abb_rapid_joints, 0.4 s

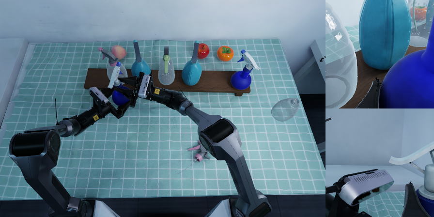R joints 31 139 -99 -50 -65 35, 432 153 211, 22 95 21, 97 -23 6, 33. L joints 5 116 -47 59 -66 -26, 435 160 112, 68 -71 -17, -72 -69 1, 84. Camera 22 -18 857, 43 1 -90, -1 -100 -2
T_ROB_R: MoveAbsJ [30.9,139.0,-99.0,-50.3,-65.3,34.8], vmax, fine, tool0;
T_ROB_R: g_MoveTo 33.0;
T_ROB_L: MoveAbsJ [5.3,115.9,-47.2,58.6,-66.0,-25.5], vmax, fine, tool0;
T_ROB_L: g_MoveTo 84.1;

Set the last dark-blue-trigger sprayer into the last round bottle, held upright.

T_ROB_R: MoveAbsJ [30.9,138.8,-98.9,-50.3,-65.1,34.9], vmax, fine, tool0;
T_ROB_R: g_MoveTo 48.9;
T_ROB_L: MoveAbsJ [5.3,115.9,-47.2,58.6,-65.9,-25.4], vmax, fine, tool0;
T_ROB_L: g_MoveTo 44.2;
